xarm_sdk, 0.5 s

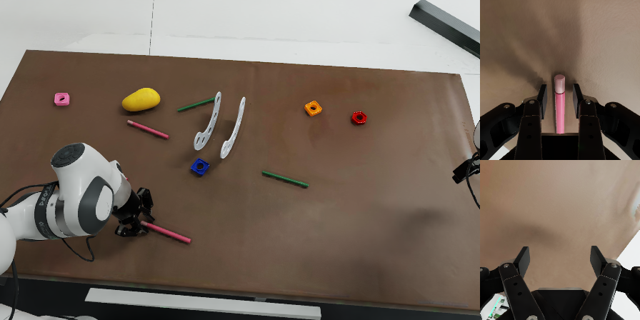R 436 -565 158, 0 0 -100, 42 -91 0, 76. L 303 260 14, -7 -24 -97, 95 -31 1, 34. Camera 14 -5 929, 48 2 -87, 6 -100 1
right.set_servo_cartesian([436.0, -564.7, 158.1, 180.0, -0.3, 25.1])
right.set_gripper_position(742)
left.set_servo_cartesian([303.0, 259.5, 13.8, 179.7, 14.8, 72.1])
left.set_gripper_position(326)

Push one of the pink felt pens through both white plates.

right.set_servo_cartesian([436.0, -564.8, 158.2, 180.0, -0.2, 25.1])
right.set_gripper_position(748)
left.set_servo_cartesian([302.9, 258.9, 14.7, 179.7, 15.2, 72.1])
left.set_gripper_position(2)
